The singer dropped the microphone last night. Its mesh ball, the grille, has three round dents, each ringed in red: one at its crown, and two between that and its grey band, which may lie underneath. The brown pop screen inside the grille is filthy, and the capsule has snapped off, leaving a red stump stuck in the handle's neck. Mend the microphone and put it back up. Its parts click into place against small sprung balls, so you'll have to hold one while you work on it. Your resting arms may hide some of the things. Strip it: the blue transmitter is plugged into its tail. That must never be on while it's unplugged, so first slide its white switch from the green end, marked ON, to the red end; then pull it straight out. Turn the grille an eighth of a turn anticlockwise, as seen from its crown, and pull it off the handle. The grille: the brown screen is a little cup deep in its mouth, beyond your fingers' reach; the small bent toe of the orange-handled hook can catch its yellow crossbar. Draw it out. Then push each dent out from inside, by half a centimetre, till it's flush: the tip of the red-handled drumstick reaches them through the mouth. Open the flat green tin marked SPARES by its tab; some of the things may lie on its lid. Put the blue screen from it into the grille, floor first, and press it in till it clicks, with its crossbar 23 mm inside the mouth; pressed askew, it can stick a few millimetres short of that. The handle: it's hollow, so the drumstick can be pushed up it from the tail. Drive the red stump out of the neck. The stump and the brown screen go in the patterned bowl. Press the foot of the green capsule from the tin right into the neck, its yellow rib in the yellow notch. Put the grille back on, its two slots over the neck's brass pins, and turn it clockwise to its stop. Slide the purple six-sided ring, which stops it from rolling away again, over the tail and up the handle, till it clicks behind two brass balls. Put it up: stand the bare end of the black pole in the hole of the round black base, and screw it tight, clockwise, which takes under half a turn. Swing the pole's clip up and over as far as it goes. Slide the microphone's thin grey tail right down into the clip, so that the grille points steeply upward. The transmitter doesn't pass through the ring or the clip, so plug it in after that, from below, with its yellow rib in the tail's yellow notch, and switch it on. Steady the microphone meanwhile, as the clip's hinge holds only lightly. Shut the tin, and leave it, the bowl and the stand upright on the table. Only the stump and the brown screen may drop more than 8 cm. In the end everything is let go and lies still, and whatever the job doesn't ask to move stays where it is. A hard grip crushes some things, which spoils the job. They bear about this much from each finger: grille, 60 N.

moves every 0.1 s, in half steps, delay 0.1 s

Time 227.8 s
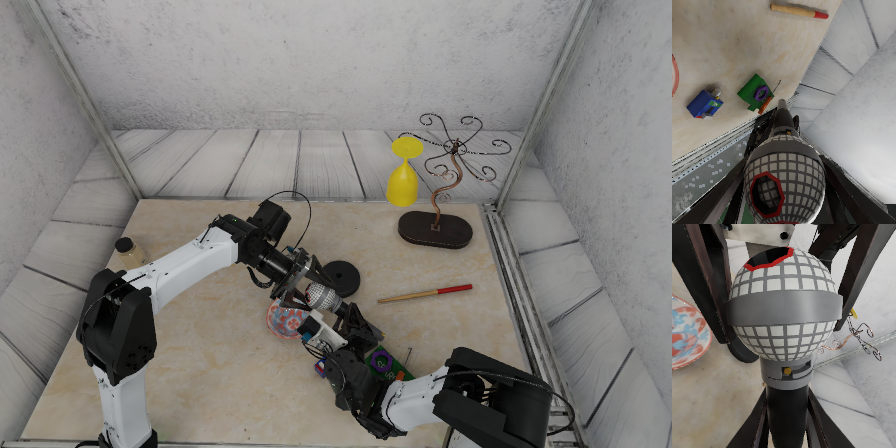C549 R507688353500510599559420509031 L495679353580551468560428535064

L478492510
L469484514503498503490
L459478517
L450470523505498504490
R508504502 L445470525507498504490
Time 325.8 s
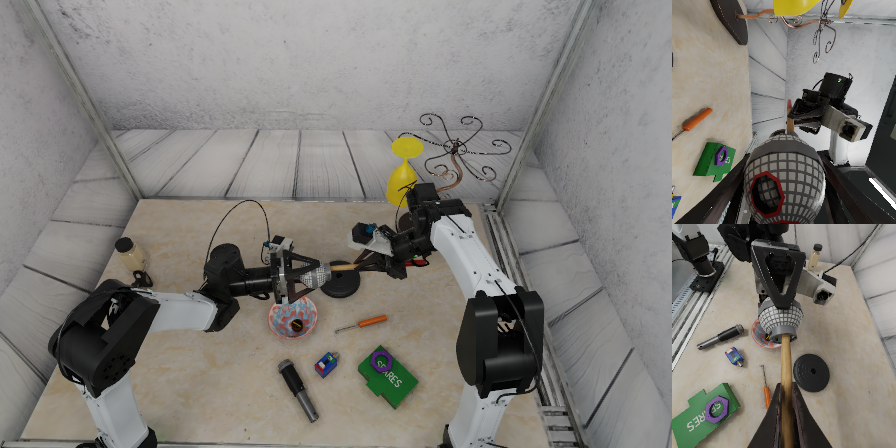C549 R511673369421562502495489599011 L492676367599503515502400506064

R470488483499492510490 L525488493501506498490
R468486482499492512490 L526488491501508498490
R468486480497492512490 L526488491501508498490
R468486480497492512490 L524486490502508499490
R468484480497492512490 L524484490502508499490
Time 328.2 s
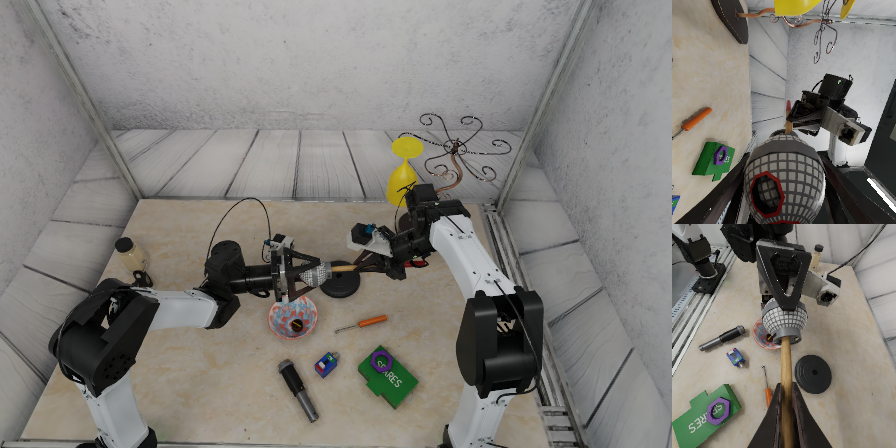C549 R511673369421561501494490599011 L492675368599503514502400507064

R484490491501496504490 L512488503502502499490
R484490491500496506490 L512488503
R478488489502494509490 L515488500
R472484488501492511490 L518486497502504499490
R469482487500492513490 L520486495502506499490
R472482488500492513490 L520486497502506499490
R476482489500494513490 L517486499
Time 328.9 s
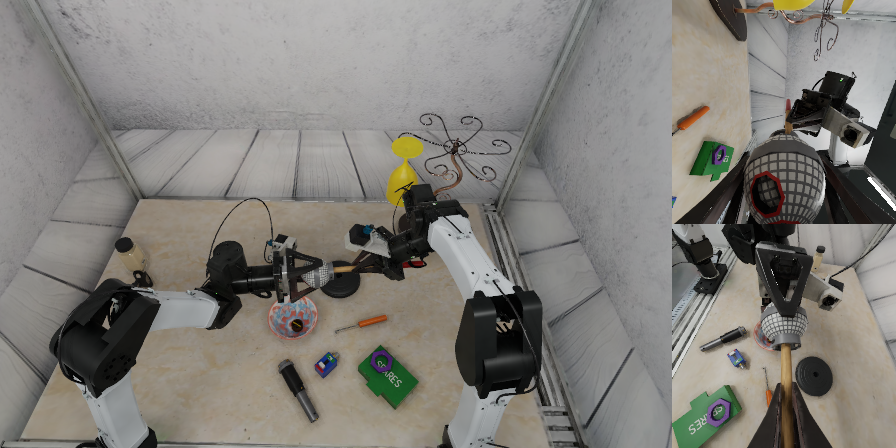C549 R510673368421561501493490599011 L493675367599503513502400507064

R476482489500494513490 L516486501
R474482488500494513490 L516486501
R474482488500494513490 L516486501
R476482489500494513490 L516486501
R476482489500494513490 L516486501
R474482488500494513490 L516486501
R483486493502496509490 L507488504502502499490
R495492496501498504490 L498490506502500499490
R500496500501500502490 L492492506
R508500502501502498490 L486494506502498499490
R508500502 L482496505
R508500502 L476498505502496499490
R505498504 L481494501501494502490
R505498504 L489492495500490506490
R505498504 L493490494500486508490
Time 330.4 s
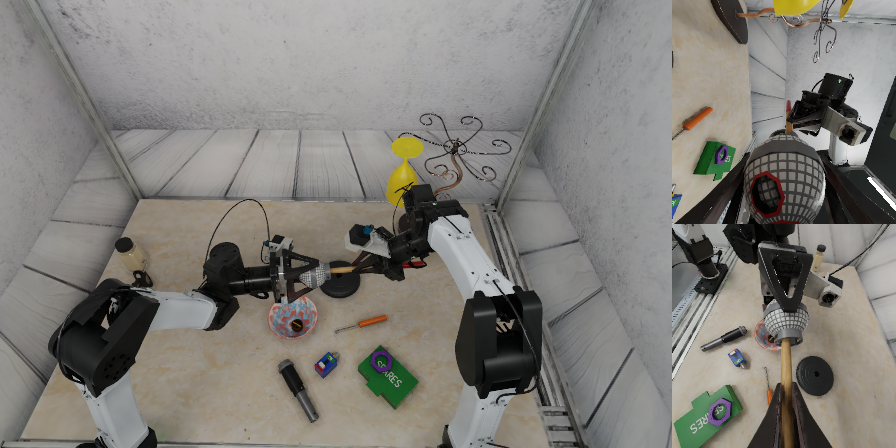C549 R510674368421562500493491599011 L491676367599503514502400507064

R505498504 L495488494501484511490
R501498502 L497486497501484511490
R501498502 L496488499503482511490
R501498502 L496488499502482513490
R501498502 L496490499502482513490
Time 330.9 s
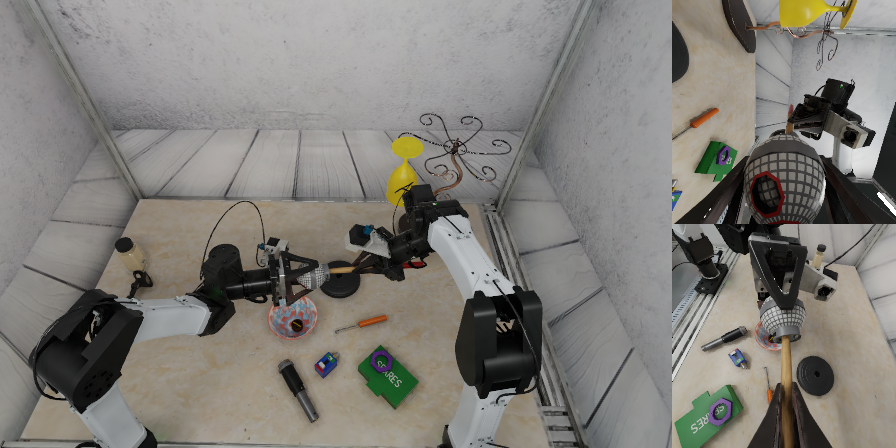C549 R510674368421562500493491599011 L491675367597510524508401508064

L496490499500482513490
R501498502 L494492498500482513490
L494494500502486509490
L493494502502490507490
L494492500503494505490
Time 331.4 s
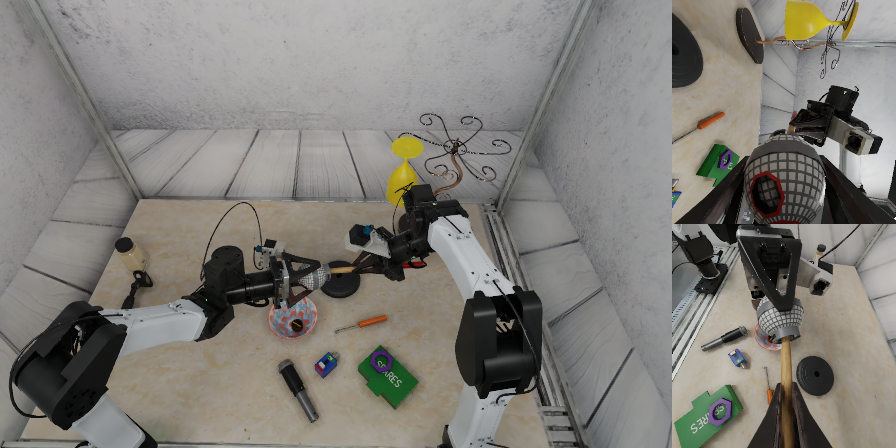C549 R510674368421562500493491599011 L491675366594515531512401510064

L494490498
L501486496
L507486498
L513486498
L517486499
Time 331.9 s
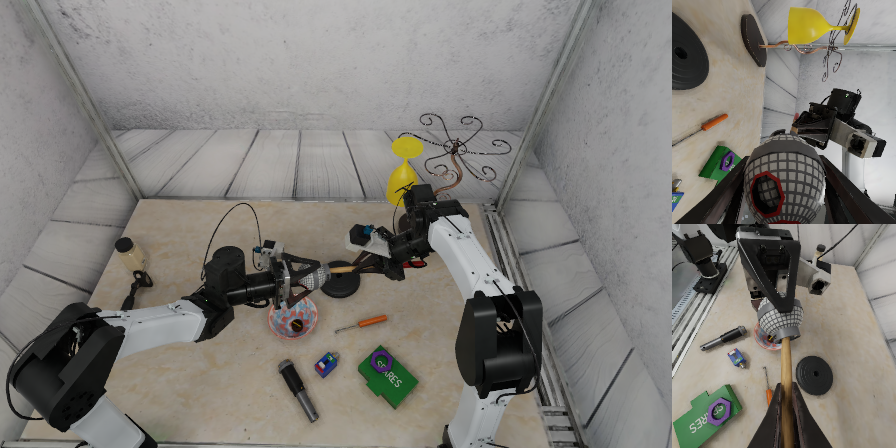C549 R510674368421562501493491599011 L491675366593517533514402510064

R494496498501500502490 L518484495504502499490
R487492496501498504490 L517482492504506499490
R483490493500496506490 L517480491505508497490
R481488492500496508490 L520478487505510497490
R476484491501494511490 L524476482506512495490
R476484491501494511490 L524476482506512495490
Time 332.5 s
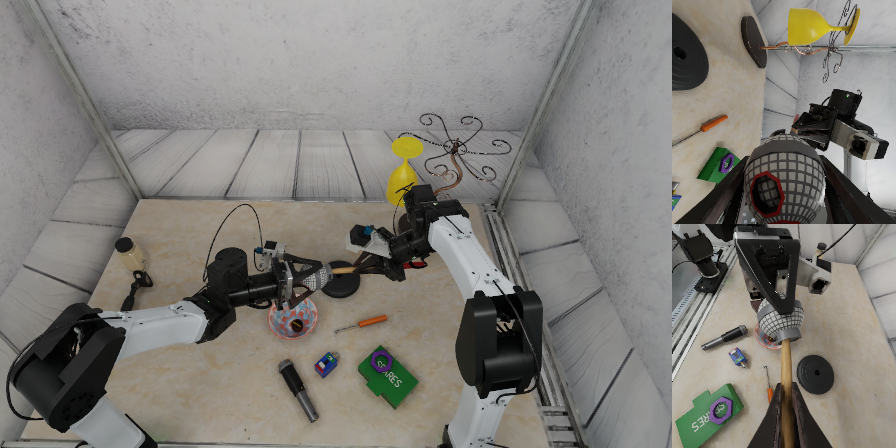C549 R510674368422562500493491599011 L492675366592517535514402510064

R477484493501494511490 L522478483506512495490
R477484493501494511490 L521478485505512497490
R477484493501494511490 L521478485506512495490
R477484493501494511490 L521478485506512495490
R477484493501494511490 L521478485506512495490
R477484493501494511490 L521478485505512497490
R479486494501496511490 L519482485503510497490
R483488493500496508490 L512488487503510497490
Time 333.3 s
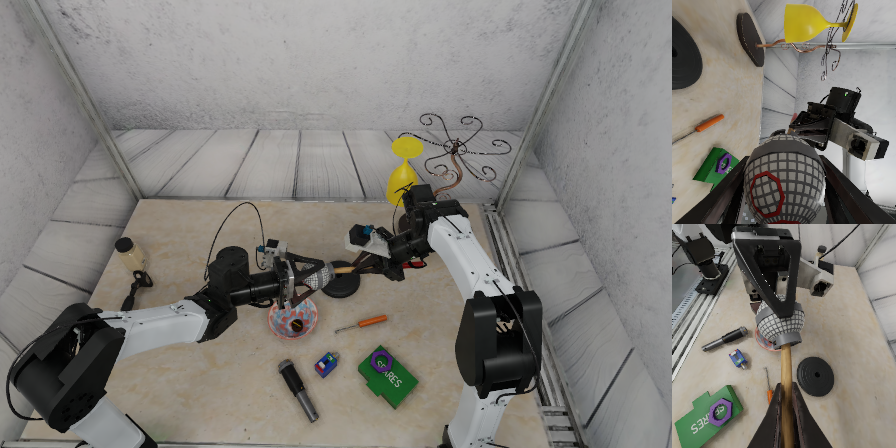C549 R510673368421561500493491599011 L493674366593516534514401509064

R481488492500496508490 L512488487503510497490
R481488492500496508490 L512488487503510497490
R490492497500498506490 L501490490502506499490
R498496499501500504490 L489492495
R503498503500502500490 L480494498502504499490
R509502505501504498490 L471496500501502498490
R509502505 L463498504500498500490
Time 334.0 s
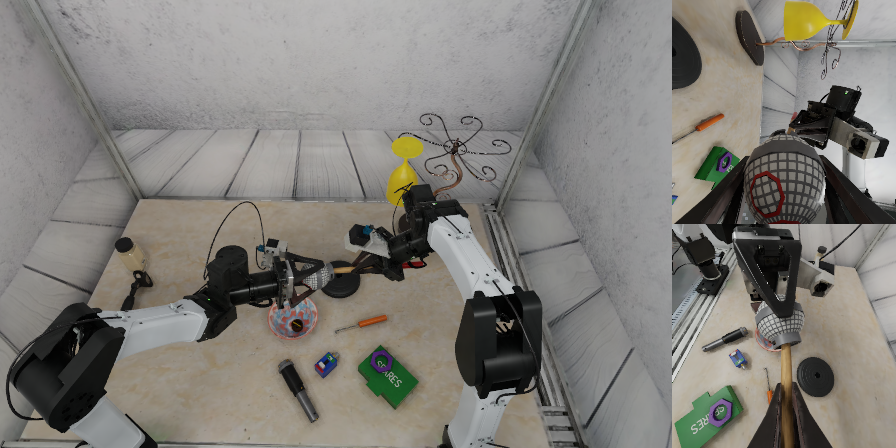C549 R509673368421561500493491599011 L493674366593516532514401508064

R511502505 L456502508500494500490
R511504505 L460504507499492502490
R513506504499504496490 L465508506498492501490
R516506503500504494490 L471510506530496513490
R516508503498504493490 L473512507562500524490
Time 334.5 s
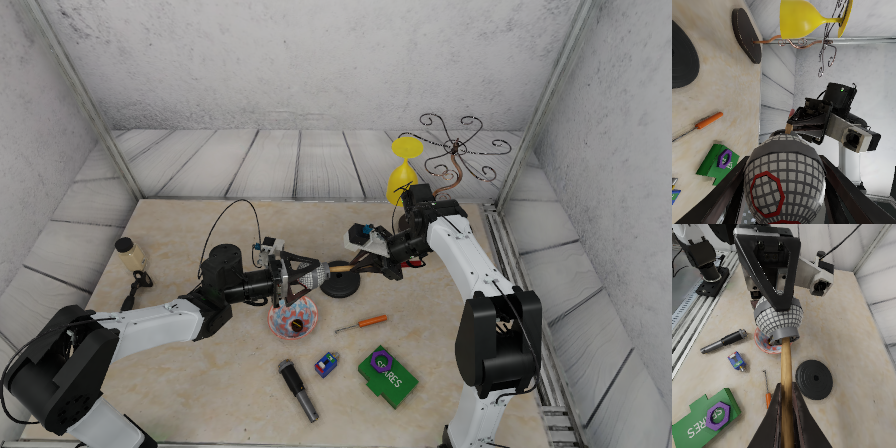C549 R509673368420560500492490599011 L491673365594515531513401506064

R516508503498504493490 L473512507588504534490
R512506501500504494490 L474510509601506538490
R512506503500504494490 L474506509610508538490
R512508503500504494490 L474504509613508540490
R510510503499504496490 L474504509615510540490
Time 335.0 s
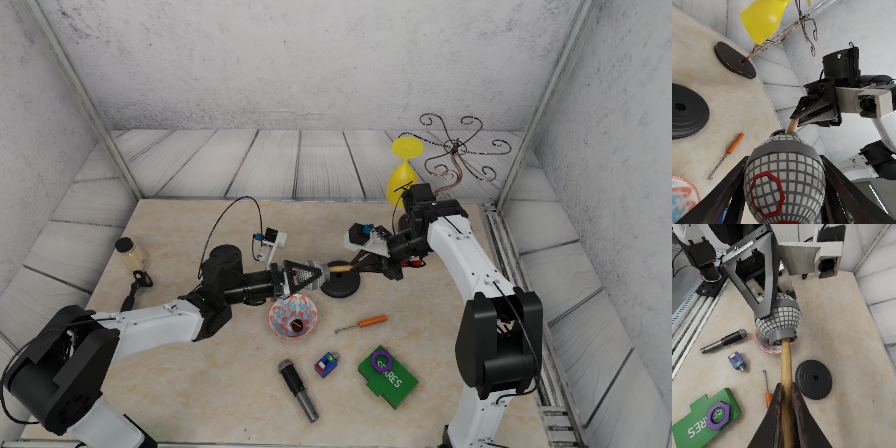C549 R509672368420560500493490599011 L491673365594515530528415455064

R508510502 L474504509617510541490
R508510502 L476502510617510541490
R506512502 L476500510617510541490
R505514504 L477500508619510541490
R505512506 L479500506619512541490
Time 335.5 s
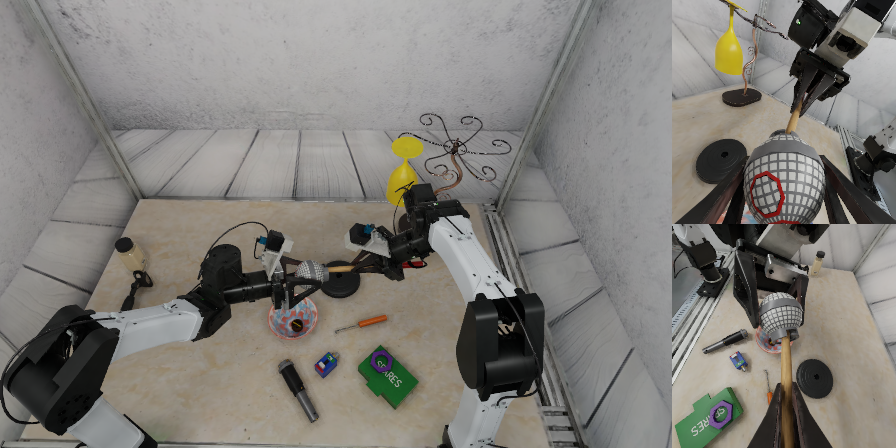C549 R509672367420560500493491599011 L490674365594516531535472411064

R503508505 L479498506619512541490
R501504504 L479496506618512539490
R501504504 L479494506588508528490
R501504504 L481490507556502516490
R501504504 L482492505531500509490
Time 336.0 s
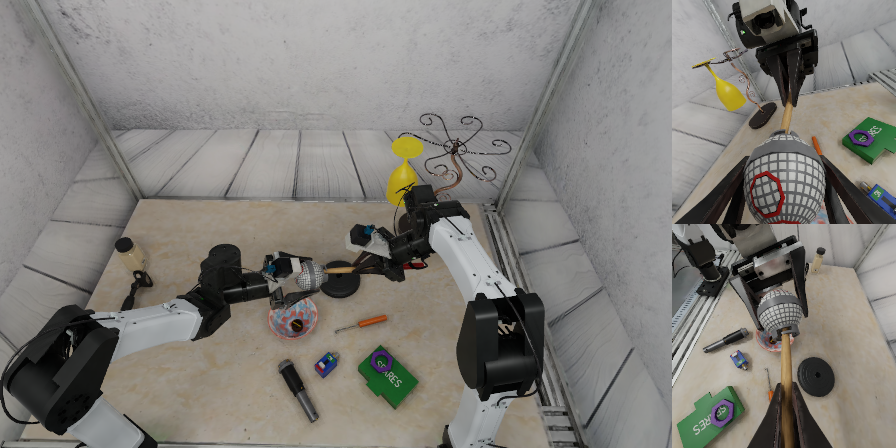C549 R510673367420561500494492599011 L489675366593517532523540411064

R500502506 L482492503516498503490
R500502506 L483496508510496503490
R500502506 L483498509505496504490
R500502506 L492498506
R500502506 L501498504
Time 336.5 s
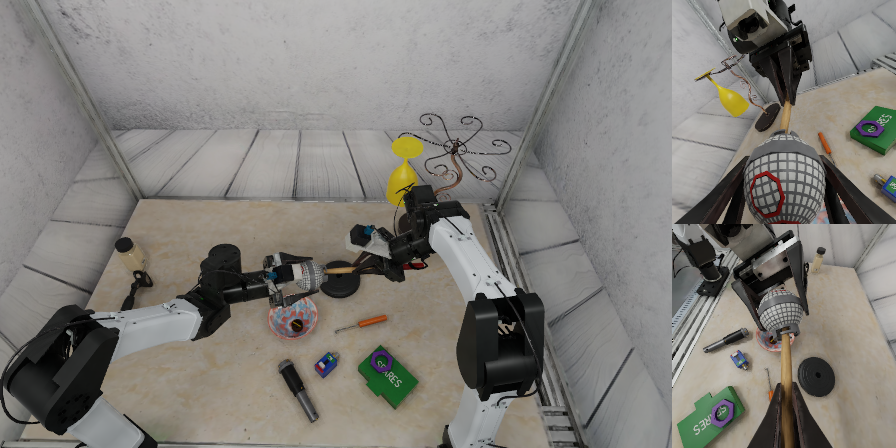C549 R510673367420561500494492599011 L489675366593517532521547414064

R501502504 L505498504
R501502504 L507498506
L511498505
L515498505
L516498503
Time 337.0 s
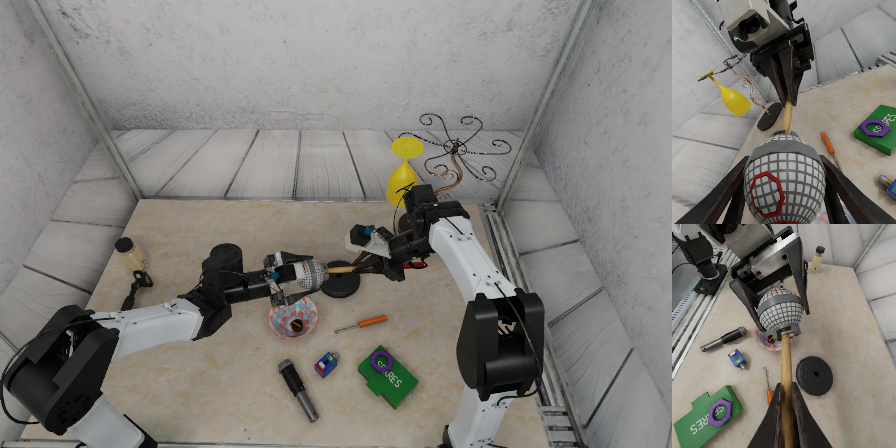C549 R510673368421562501494490599011 L490674366592517534522548415064

R497498497 L515504505
R490496493497496503490 L515502500496502499490
R482492491498494506490 L516500494496504499490
R479490487498492508490 L515498492497506497490
R475486486497492510490 L518494489497508497490
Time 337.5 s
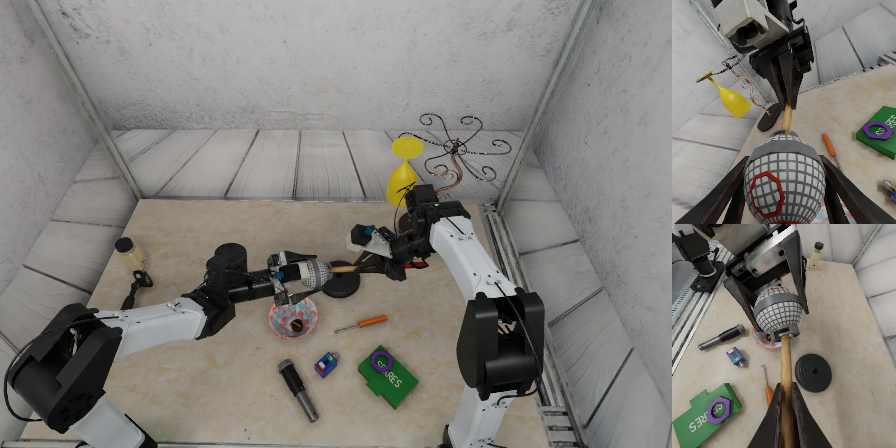C549 R511674368422562502495490599011 L492674367592518535522548415064

R471484485499490512490 L521490485499510496490
R470482487499490512490 L519490485499510496490
R470482487499490512490 L519490485499510496490
R470482487500490513490 L519490485499510496490
R470480487500490513490 L519488485499510496490
R470480487500490513490 L519488485499510496490
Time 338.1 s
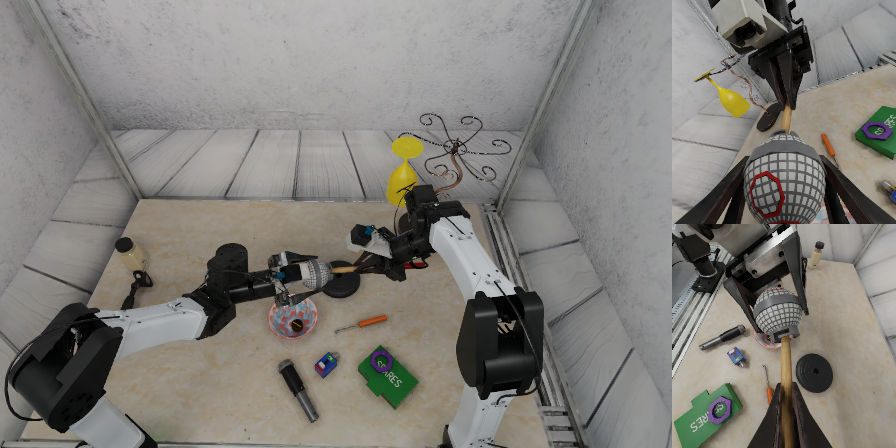C549 R511674368422562501495491599011 L492675367592518534522548415064

R471480485500490513490 L519488485499510496490
R470480487500490513490 L519488485499510496490
R470480487500490513490 L519488485499510496490
R470480487500490513490 L519488485499510496490
R472480488500492513490 L517490486499510496490
R474482488501492511490 L515492486499508496490
R474482488501492511490 L514492487499508496490
R482486491500494508490 L503492490499506496490
R489490495500496506490 L490494493499506496490
R495492496501498504490 L481496494499504498490
R501496498500500500490 L471496493
R502496499 L463498498
R502496499 L455502497496498499490
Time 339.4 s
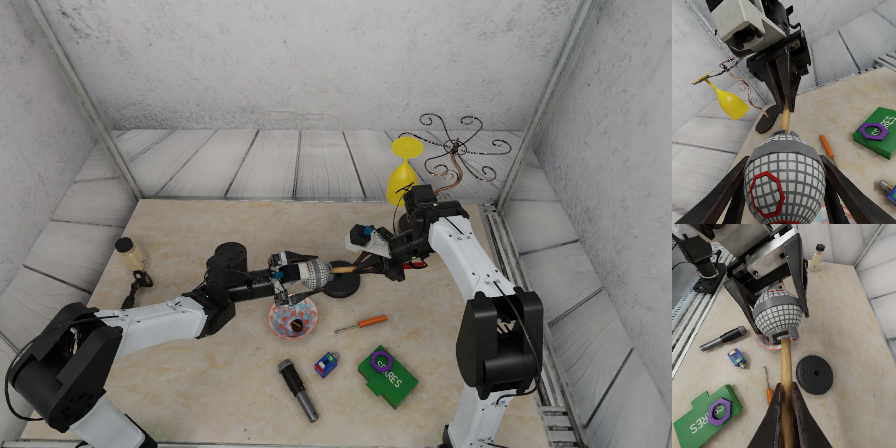C549 R510674368421562501494491599011 L492674366593517532520548414064

R502496499 L450502500
R502498499 L448504501496494499490
R504498499 L447508503496492501490
R508500500 L441512508496490501490
R512500503 L435514510495490503490
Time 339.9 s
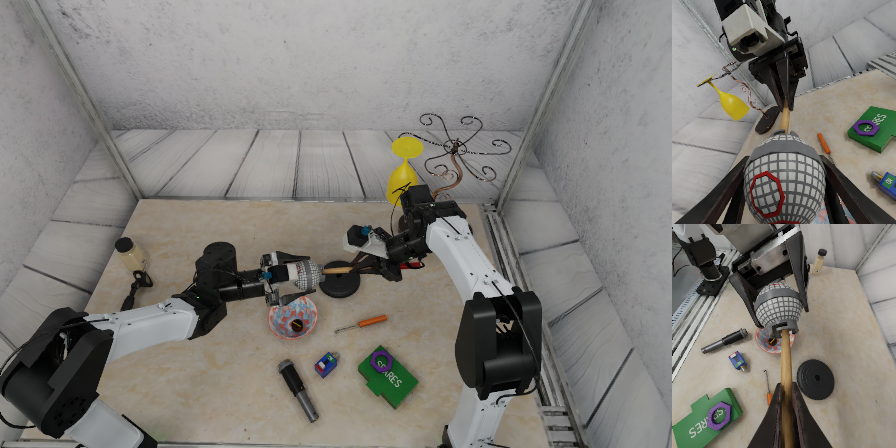C549 R509673368421561500493490599011 L487673365594516530519548414064

R506498500 L436514506495492503490
R494496492 L451514502495492503490
R491496489496496505490 L452520500493492504490
R491496489496496505490 L453522503493492504490
R492496491 L451522504491492504490
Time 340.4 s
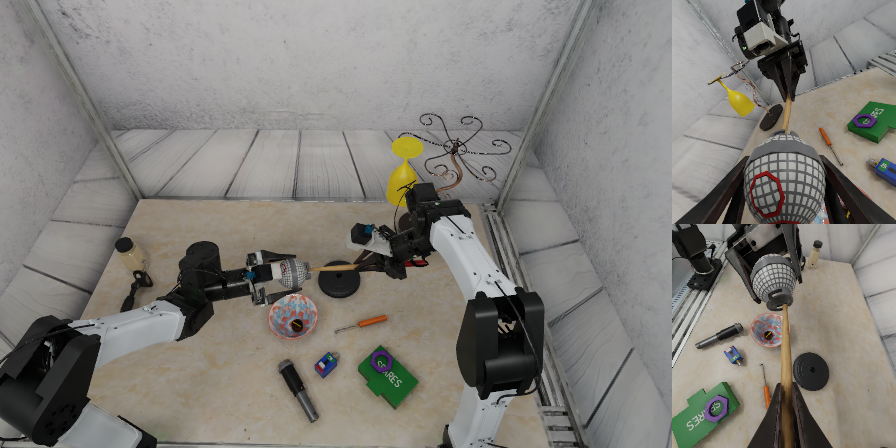C549 R511674369422563503495489599011 L479672365594514530520549415064

R494496492 L458524507491490504490
R494496492 L461526505490490505490
R493496494 L461526505490490505490
R495496494 L457526506490488505490
R497498497 L456526508490488505490
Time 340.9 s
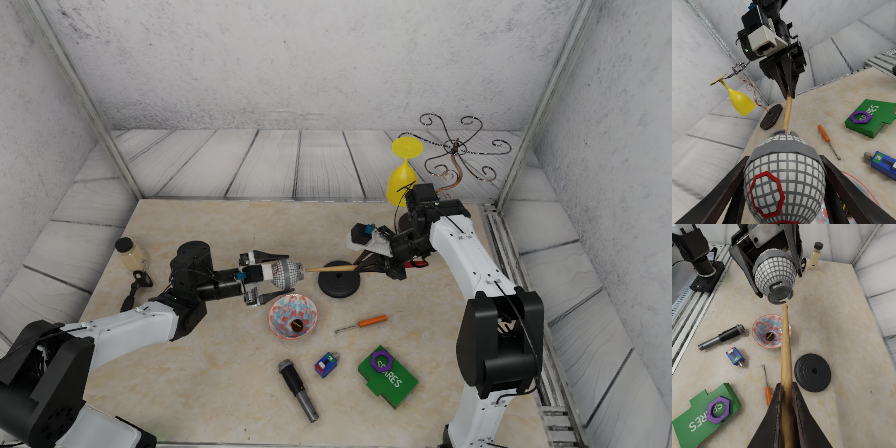C549 R511674369422562502495490599011 L476671365594514530519550415064

L458528507488488505490
L465526506488490505490
L469528506489490503490
L473526507489490503490
L475526507491488504490
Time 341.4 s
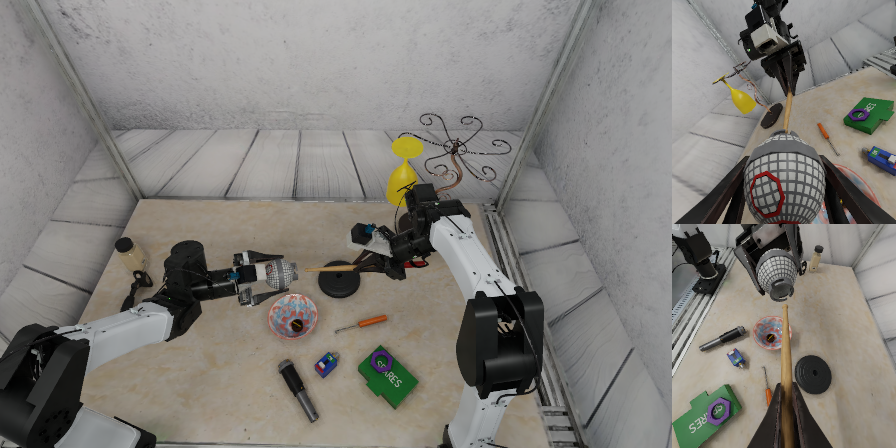C549 R511673369421561502494490599011 L474672365595514529519549415064

L474524509491488504490
L474524509491486504490
L478518510493488504490
L487510509495490503490
L493506508498494501490
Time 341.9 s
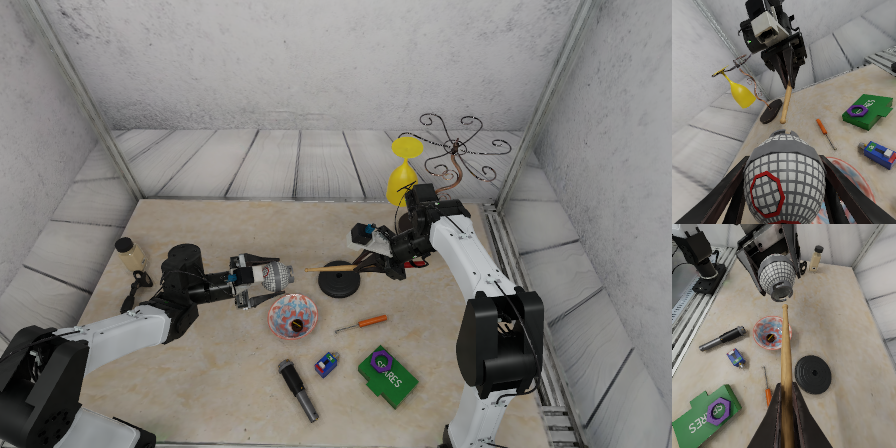C549 R511673369421561502494490599011 L471674365593516532521547415064

L496506505
L497506503
L500504500
hold
hold
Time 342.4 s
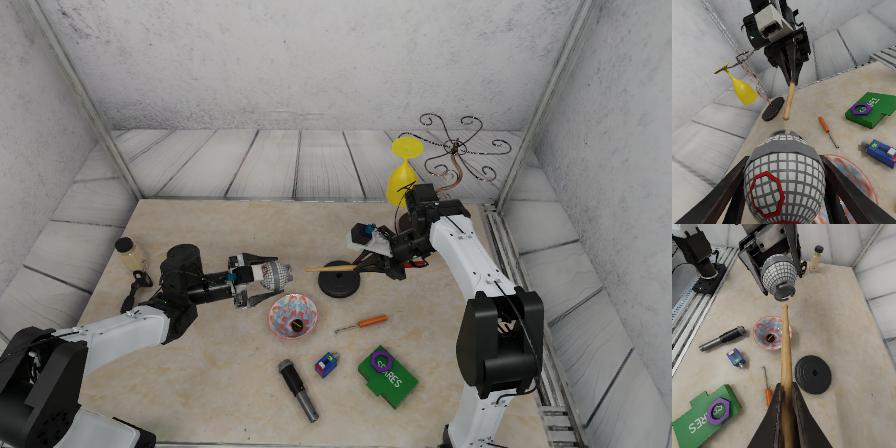C549 R511673369421561502494490599011 L471674366593517534523547415064

hold
L506500500499506498490
L510500501498512493490
L516498503498518491490
L519494506501522488490
L521482506506522485490
L521470506511524484490
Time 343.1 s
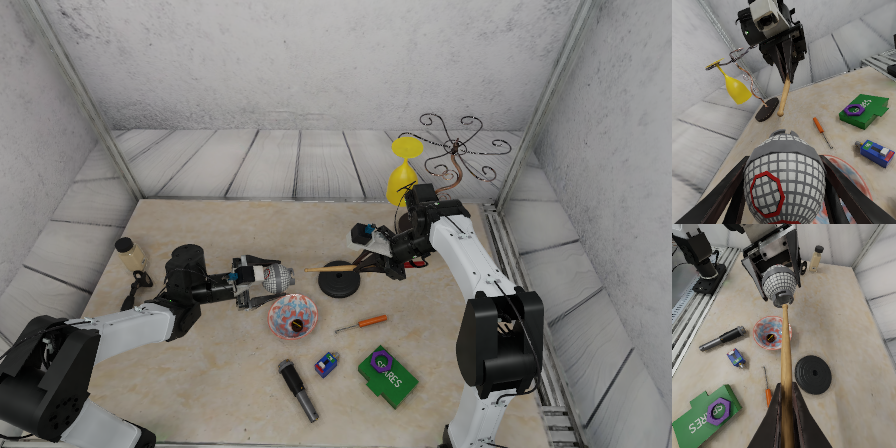C549 R510673369421561501494490599011 L472678366595516528519542412064

L522466504513524483490
L522468504511524483490
L516472503510520486490
L512476501509514492490
L508476502510510495490
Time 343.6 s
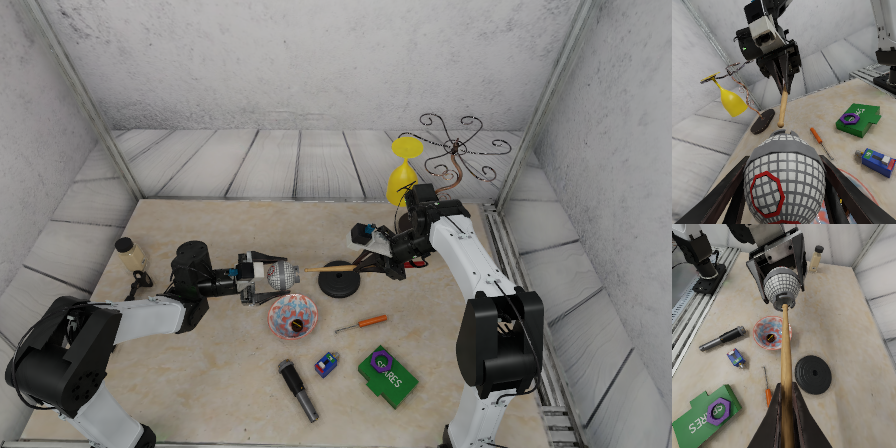C549 R510673369421561501494490599011 L475676366598508518513542410064

L505480504507506496490
L505484504507506496490
L503486503507504498490
L503490503505504497490
L501496502
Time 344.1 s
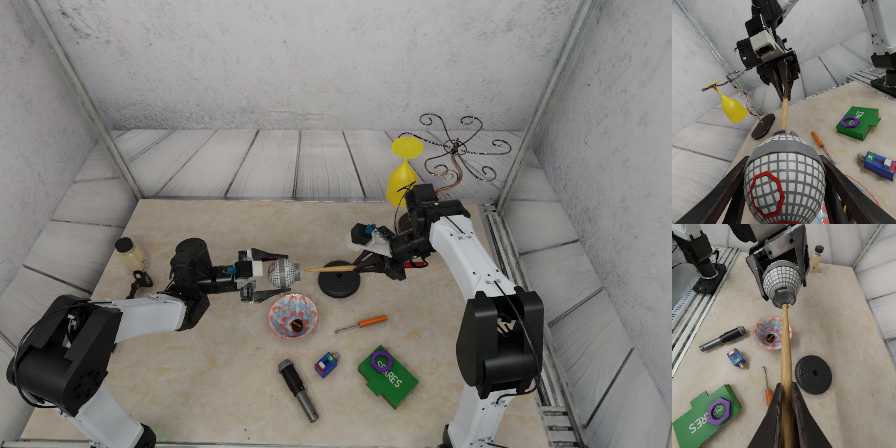C549 R510673368421561501494490599011 L475674366599506516512545411064

hold
hold
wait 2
L508500500
L516500501
L521502500
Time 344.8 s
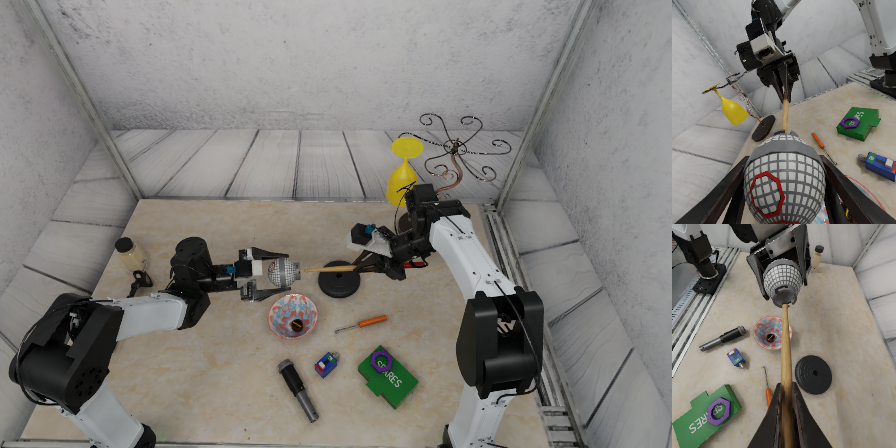C549 R510673368421561501494490599011 L476673367599505515511546412064

L524502503
L524504503
L524502505
L523502507499498502490
L523502507
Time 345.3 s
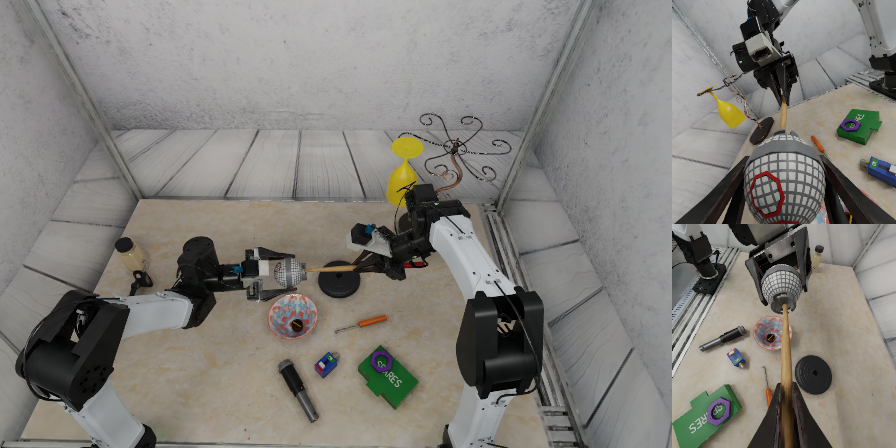C549 R510673368421561501494490599011 L479673366599505513509546411064

L523504507
L522508504
L524512505497496503490
L525510507497496503490
L527510508497496503490
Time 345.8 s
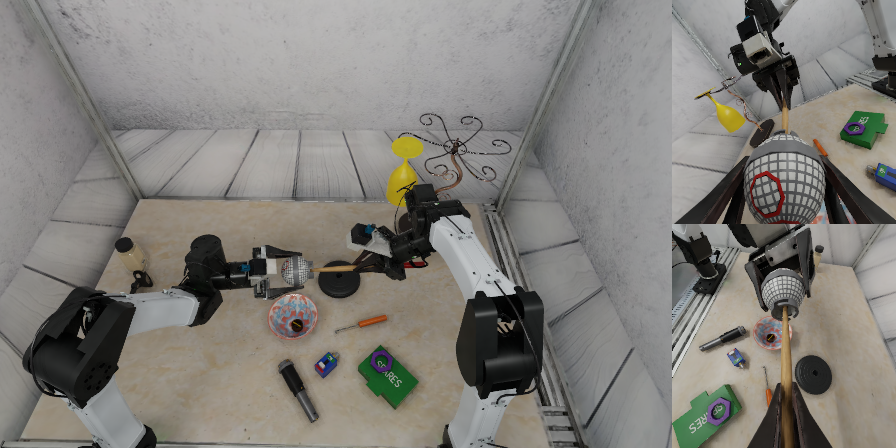C549 R510673368421561501494490599011 L483673367599505513509547412064

L527512508497496503490
L525512507497496503490
L525514507497496503490
L525510507497496503490
L526510505497496503490
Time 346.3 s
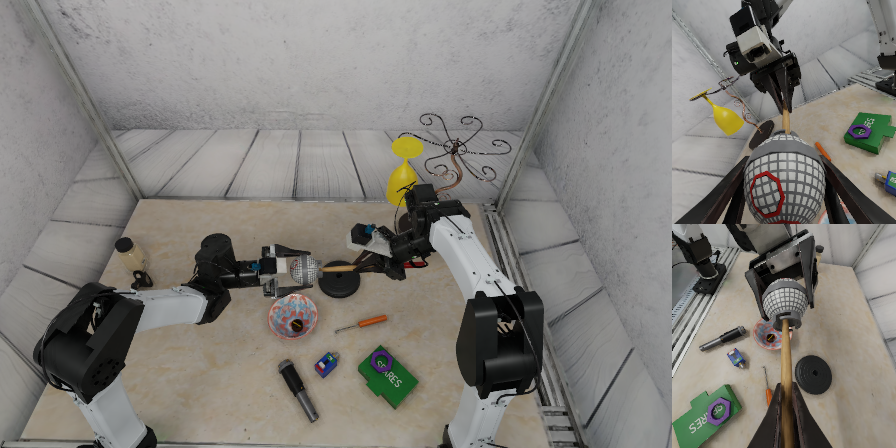C549 R510673368421561501494490599011 L488673368599505513509547412064

L524510503497496503490
L524510503495496503490
L524510505495496503490
L526510505495496503490
R493496496499498502490 L523510500495496503490
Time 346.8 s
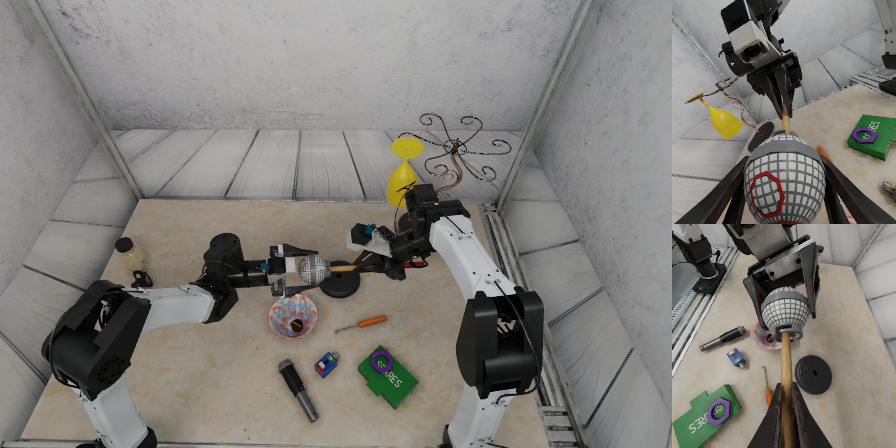C549 R510673368421561501494490599011 L492673368599505512509547412064

R487492494501496504490 L518510497
R483490493500496506490 L514510496495498503490
R485490494500496506490 L509510496
R480488490500494508490 L512508493
R476484489501494511490 L515508490497502503490
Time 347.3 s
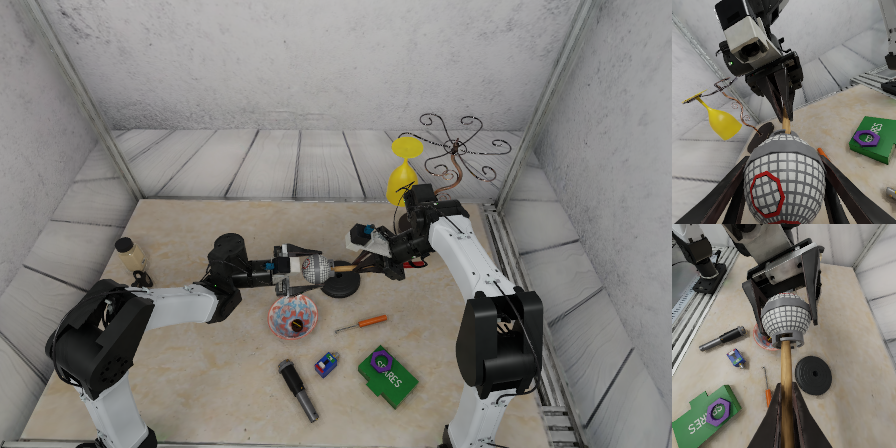C549 R510673368421561501494490599011 L493673369599505513509547412064

R470482487500492513490 L518508489
R470480487500492513490 L518508489
R471478485500492513490 L518506489
R471478485499492512490 L518506489
R471478485499492512490 L518506489
R471478485499492512490 L518506489
R471478485500492513490 L518506489
R470478487500492513490 L518504489
R470478487500492513490 L518506489
R471478485499492512490 L518506489
R482484491499494510490 L509506492
R491488495500498506490 L499506498499498502490
R497492497499500502490 L492506500
R504498501500502500490 L485506502
R504496499 L481508501498496501490
R504496499 L477508501
R504496499 L483508495498492506490
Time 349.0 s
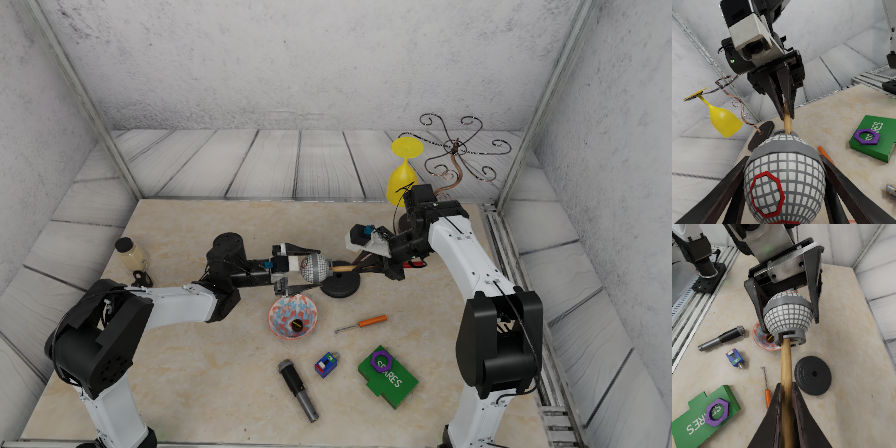C549 R510674369421561501494489599011 L492674369599506514510546412064

R504496499 L490504491498490508490
R503498497 L495500488499486510490
R503496497 L496496486501484511490
R502496499 L498500487500482513490
R502496499 L498502487500482513490
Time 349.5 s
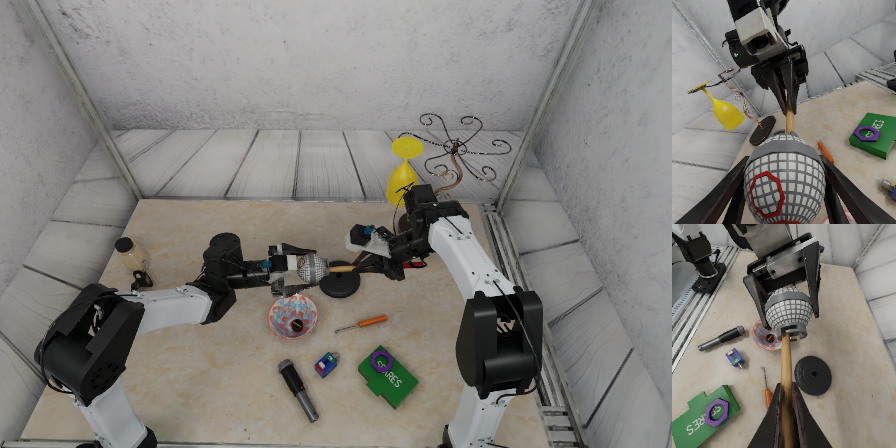C549 R510674369421561501494490599011 L491674370598509519513545411064

R502496499 L497504489500480513490
R501496498 L497502489502482513490
R500496500 L497500489502482513490
R500496500 L497498489502482513490
R500496500 L495498488504482514490
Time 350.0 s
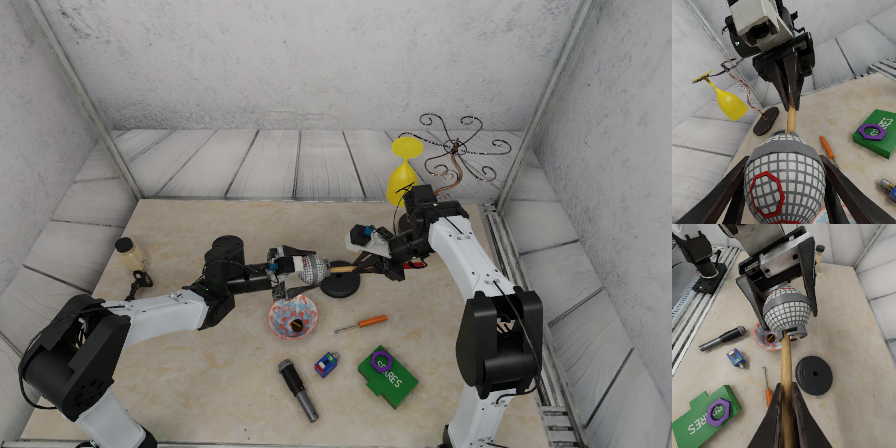C549 R510674368421561501494490599011 L491674369594516528519544412064

R500496500 L495496488504482514490
R500496500 L495498490505486510490
R500496500 L494500492504490507490
L492504493503494505490
L492504491503496505490
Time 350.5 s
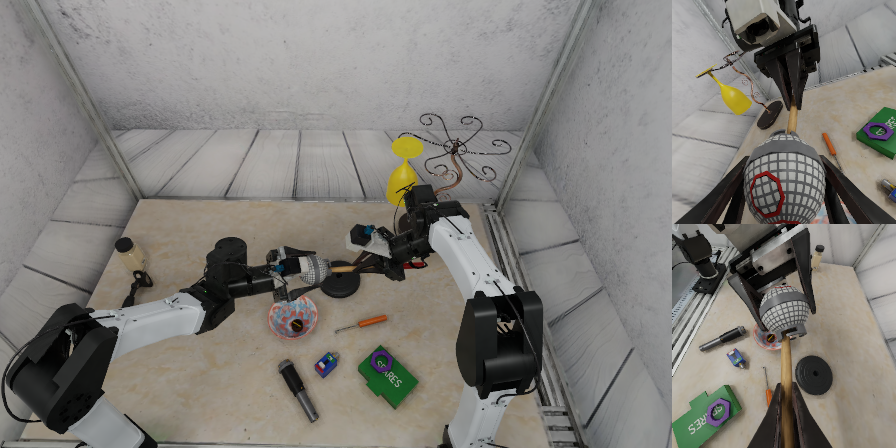C549 R510674368421561501494490599011 L491673369591520535523546414064

L498502491503496505490
L505500489503496505490
L511500491
L512500493
R492496498499498502490 L512496493504502501490
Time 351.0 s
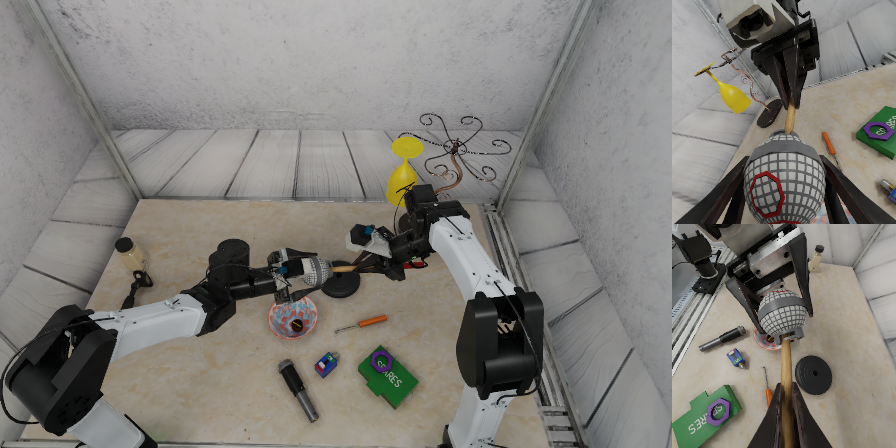C549 R510673368421561502494490599011 L492674368591522536523546414064

R487494494499496504490 L513492491
R485492494500496506490 L514492489504506499490
R483490493500494506490 L514490489504506499490
R479488492500494508490 L517488484505508497490
R474484490499492510490 L520486481505510497490
R468482488500490513490 L523484478506512495490
R468482488500490513490 L523484478507512496490
R470482489500490513490 L523484478507512496490
